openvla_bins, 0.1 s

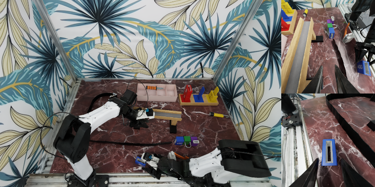R 29 374 774, -75 13 65, 39 -71 59, 52. L 33 169 803, 72 53 45, -16 75 -64, 29. Camera 865, 1 -63 -77

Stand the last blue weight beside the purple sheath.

127 128 128 128 128 128 142 128 128 128 128 128 128 81
